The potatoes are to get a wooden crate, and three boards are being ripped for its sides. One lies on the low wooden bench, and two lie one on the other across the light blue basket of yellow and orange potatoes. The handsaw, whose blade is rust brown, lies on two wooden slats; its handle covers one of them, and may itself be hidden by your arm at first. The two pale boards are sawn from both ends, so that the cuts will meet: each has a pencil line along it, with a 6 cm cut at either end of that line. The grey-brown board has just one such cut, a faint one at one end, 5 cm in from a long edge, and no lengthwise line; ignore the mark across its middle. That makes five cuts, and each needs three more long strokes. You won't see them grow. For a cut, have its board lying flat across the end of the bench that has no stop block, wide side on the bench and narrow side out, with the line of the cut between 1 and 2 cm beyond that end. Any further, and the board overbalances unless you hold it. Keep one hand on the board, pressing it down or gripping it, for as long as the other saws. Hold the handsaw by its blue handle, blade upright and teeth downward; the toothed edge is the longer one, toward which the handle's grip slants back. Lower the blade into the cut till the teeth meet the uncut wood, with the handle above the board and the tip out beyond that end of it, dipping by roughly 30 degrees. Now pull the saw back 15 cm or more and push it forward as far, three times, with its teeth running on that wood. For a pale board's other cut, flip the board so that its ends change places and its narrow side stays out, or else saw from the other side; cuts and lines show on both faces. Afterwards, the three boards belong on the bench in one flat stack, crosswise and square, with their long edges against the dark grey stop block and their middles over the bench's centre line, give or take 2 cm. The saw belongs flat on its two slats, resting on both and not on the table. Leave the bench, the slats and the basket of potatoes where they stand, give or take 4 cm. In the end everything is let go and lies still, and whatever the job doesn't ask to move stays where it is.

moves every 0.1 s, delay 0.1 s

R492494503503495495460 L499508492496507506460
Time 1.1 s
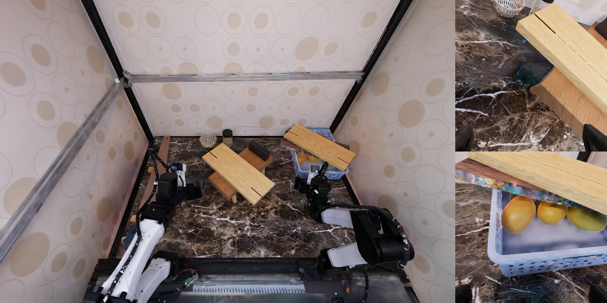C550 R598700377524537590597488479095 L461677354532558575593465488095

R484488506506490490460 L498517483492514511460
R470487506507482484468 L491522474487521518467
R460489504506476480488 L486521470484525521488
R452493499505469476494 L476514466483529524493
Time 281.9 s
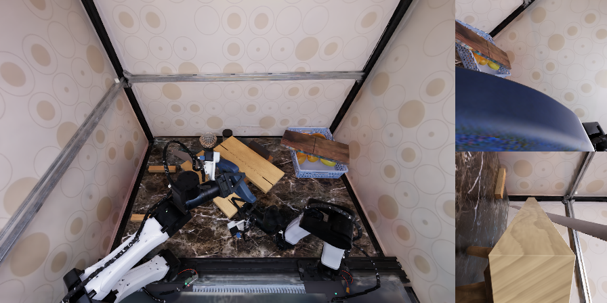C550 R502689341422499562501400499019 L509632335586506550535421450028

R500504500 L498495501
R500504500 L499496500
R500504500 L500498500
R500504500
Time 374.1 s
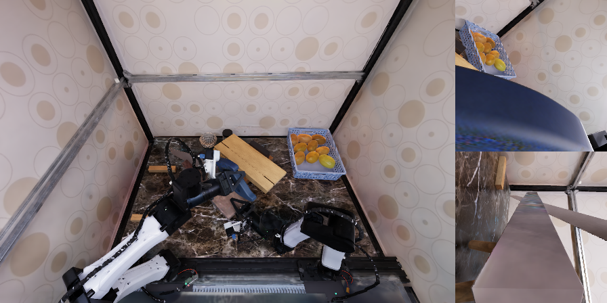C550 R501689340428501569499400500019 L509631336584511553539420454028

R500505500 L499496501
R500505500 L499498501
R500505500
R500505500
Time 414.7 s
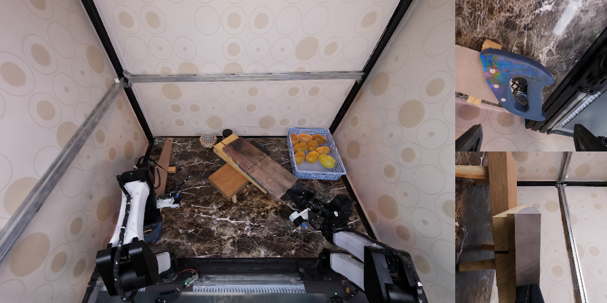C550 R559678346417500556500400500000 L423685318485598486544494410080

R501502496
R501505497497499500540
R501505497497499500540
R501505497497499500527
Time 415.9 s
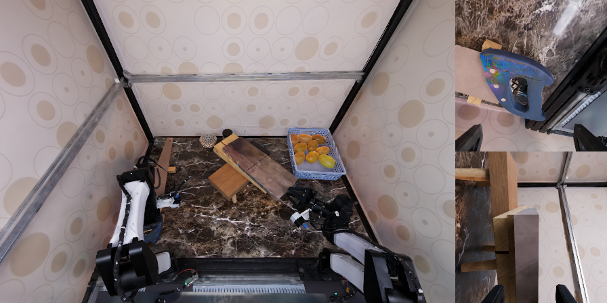C550 R560678346418501557500400501041 L423685318485598486544494410080

R504502506501512500500
R498504506500509500500
R495505507499506501500
R493507508498504501500
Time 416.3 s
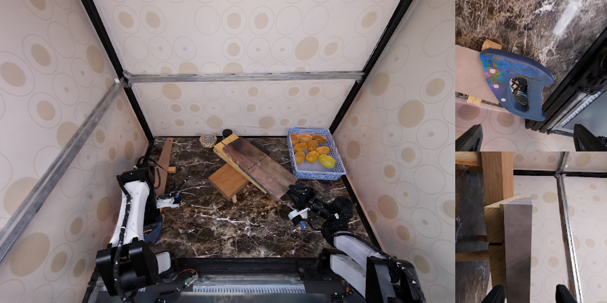C550 R560677347422500562499400499041 L423685318485598486544494410080

R493507508498502500500
R496503505
R498498504
R500494503503502500500
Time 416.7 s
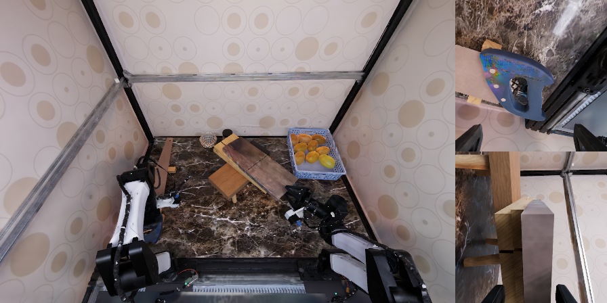C550 R558681349422503562499400504041 L423685318485598486544494410080

R500494503503502500500
R500494503503502500460
R500495502503502500460
R500497502502501500481
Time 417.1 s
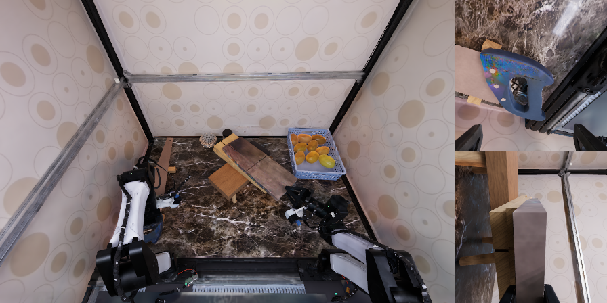C550 R558679349422502562499400501019 L423685318485598486544494410080

R500500501500501501482
R500500501500501501482
R501500501499501501490
R502499501497502501490
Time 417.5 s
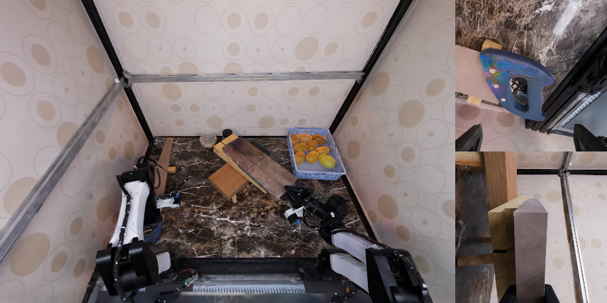C550 R558679349422502563499400501019 L423685318485598486544494410080

R501494503499502501490
R501488504501503500490
R499489508
R497489512
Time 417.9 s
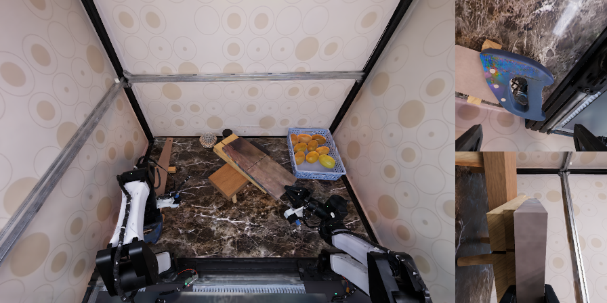C550 R557678349423502563499400502019 L423685318485598486544494410080

R495489513502501501490
R494488511503500501490
R496489508504500501490
R498492506503500501490
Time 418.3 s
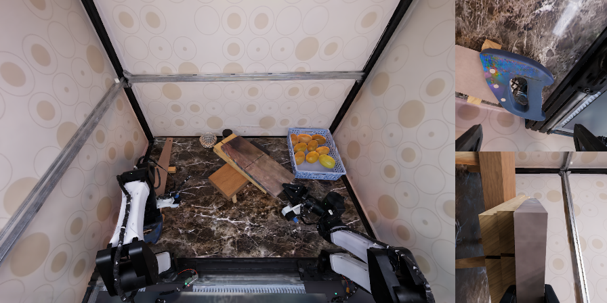C550 R555678352422502563499400502019 L423685318485598486544494410080

R499495504502500501490
R500498504501500501490
R500498503
R500498502
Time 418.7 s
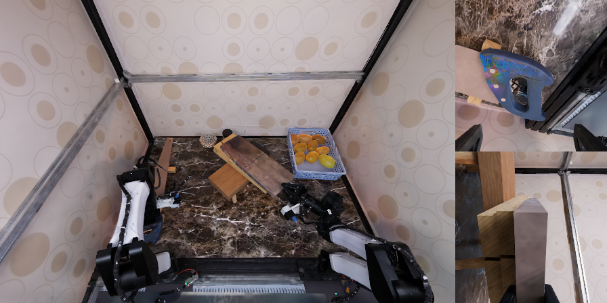C550 R555678352422502563499400501019 L423685318485598486544494410080

R500497502
R500497502
R500497502
R501497502
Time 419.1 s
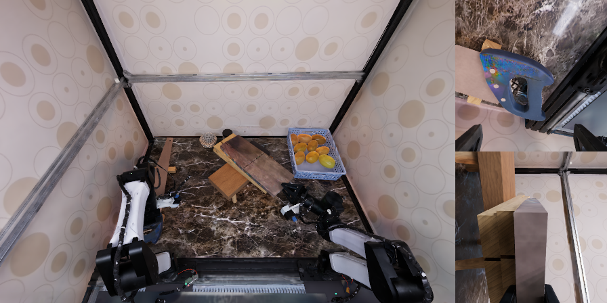C550 R555678352422502563499400501019 L423685318485598486544494410080

R501497501
R501497501
R501497501
R500497501
R500497501
R500497501
R500497501
R500497501
R498497505501501500490
R497496509501502500490
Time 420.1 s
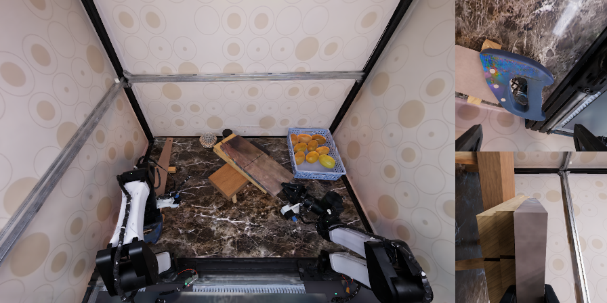C550 R555678352422501563500400502019 L423685318485598486544494410080

R494496511
R493496511503502500490
R495497508503502500490
R496498507503502500490
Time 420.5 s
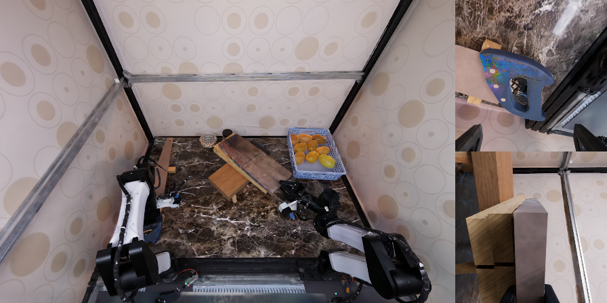C550 R552678355422502563500400502019 L423685318485598486544494410080

R497499506503501500490
R497502505
R497504504501501499490
R497505503
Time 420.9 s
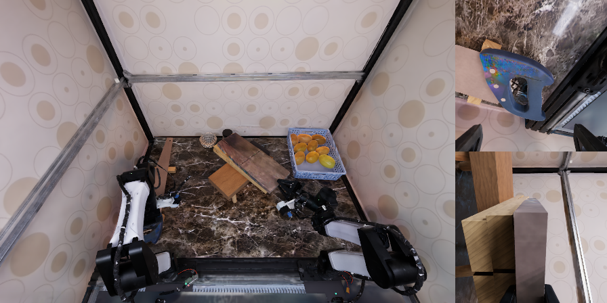C550 R551678357422501563500400502019 L423685318485598486544494410080

R499504502
R500504501
R500503500
R500503500
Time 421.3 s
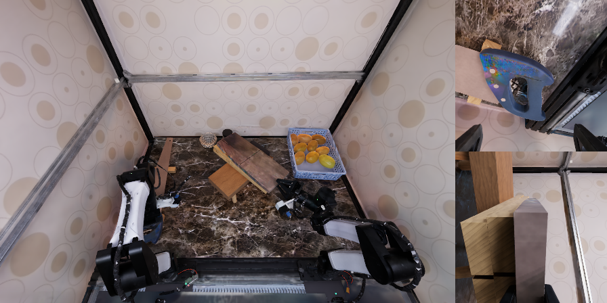C550 R550679357422501563500400501019 L423685318485598486544494410080

R500503500
R500503500
R501503500
R501503500
R501503500
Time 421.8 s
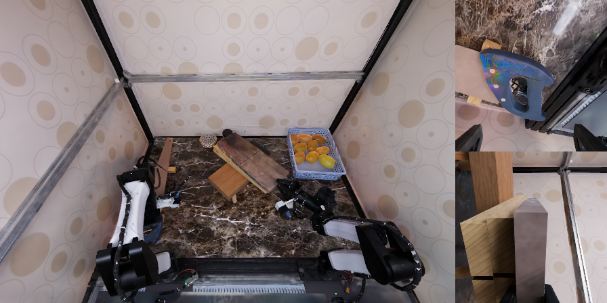C550 R550679357422501563500400501019 L423685318485598486544494410080

R501503500
R501503500
R501503500
R501503500
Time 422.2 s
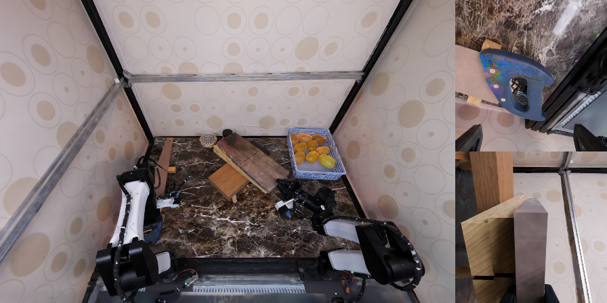C550 R550679357422501563500400501019 L423685318485598486544494410080

R501503500499500500540
R501503500499500500540
R500502499499500500530
R497502496
R497502495499497500500
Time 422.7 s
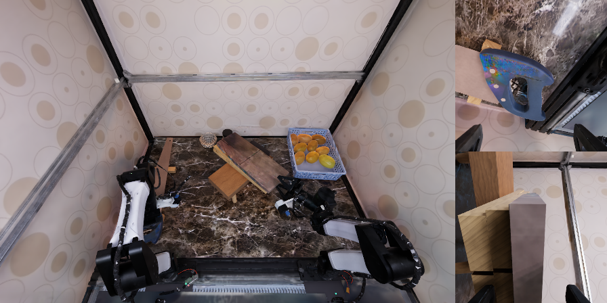C550 R551679358424501566500400501057 L423685318485598486544494410080

R497502495499497500500
R497502495499497500500
R498502496
R498502496
R499502497
R499501498
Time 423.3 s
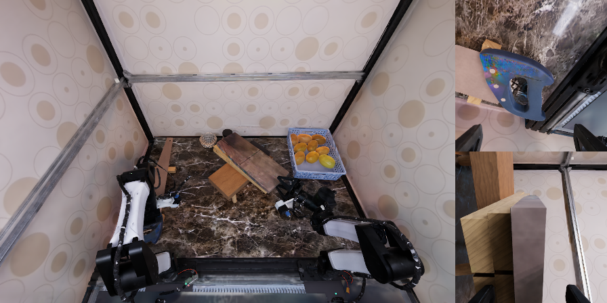C550 R551679358423501564500400501057 L423685318485598486544494410080

hold
R503502493499498500500
R506503487498497499500
R511505483497497499500
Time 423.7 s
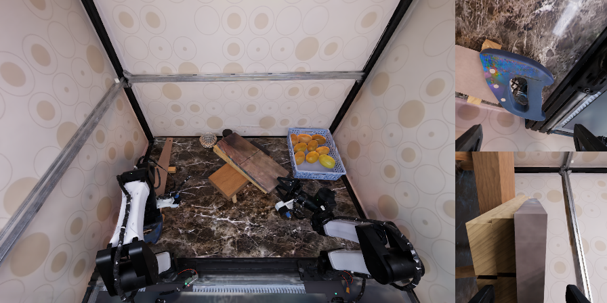C550 R551680356422502563500400502057 L423685318485598486544494410080

R513506482496498500500
R514508483495499500500
R514509483493499500500
R513499487496500500500
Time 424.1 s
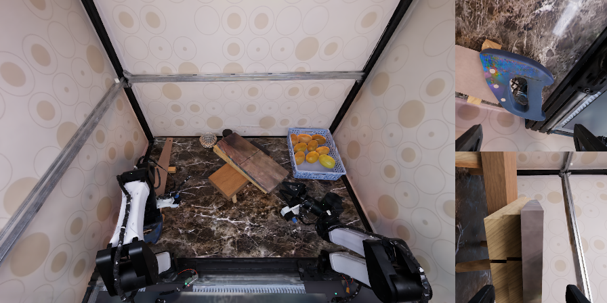C550 R556680350422502562500400503057 L423685318485598486544494410080

R512491489498500500500
R509490493500500499500
R508491496500501499500
R504496500
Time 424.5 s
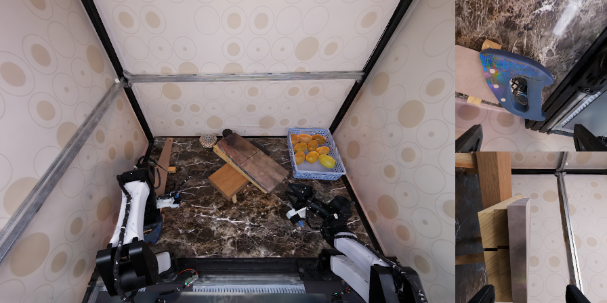C550 R559675347422501563500400501057 L423685318485598486544494410080

R503497502
R502497504
R502496504
R502495505
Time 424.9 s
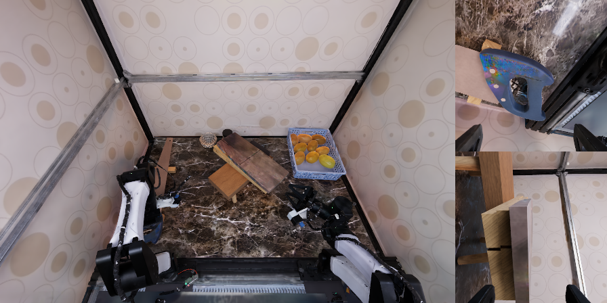C550 R559676346422502563500400504057 L423685318485598486544494410080

R502494505
R502494504
R502497503
R501500502
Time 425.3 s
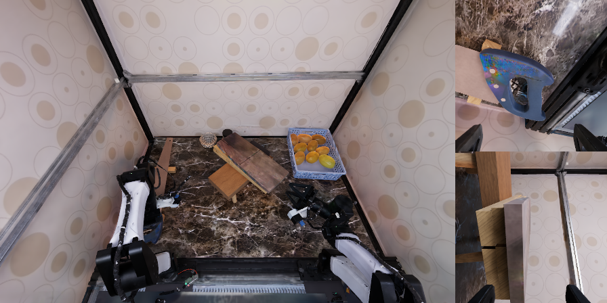C550 R560674347423501563499400501057 L423685318485598486544494410080

hold
hold
hold
hold
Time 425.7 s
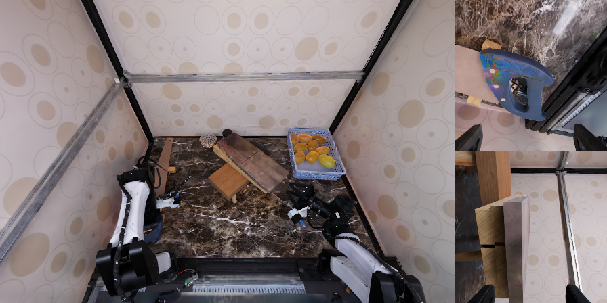C550 R560674347423501563499400501057 L423685318485598486544494410080

hold
hold
hold
hold
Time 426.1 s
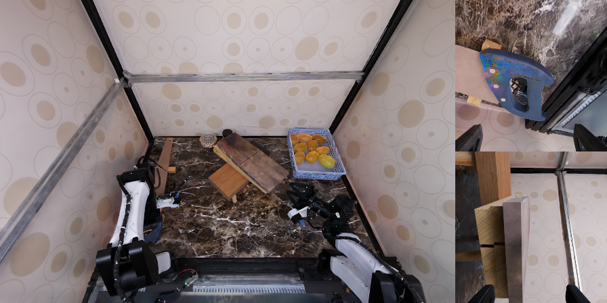C550 R560674347423501563499400501057 L423685318485598486544494410080

hold
hold
hold
hold
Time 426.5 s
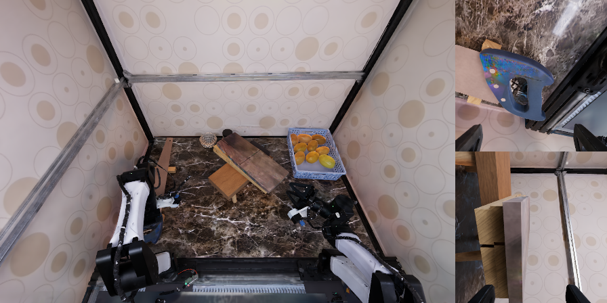C550 R560674347423501563499400501057 L423685318485598486544494410080

hold
hold
hold
hold
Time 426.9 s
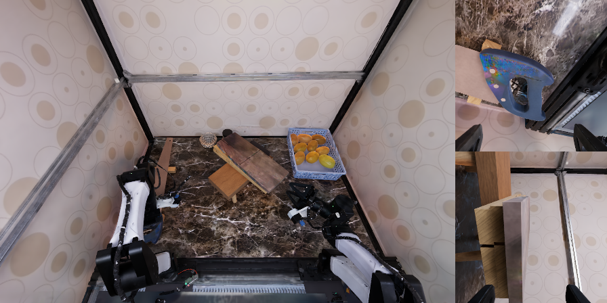C550 R560674347423501563499400501057 L423685318485598486544494410080

done
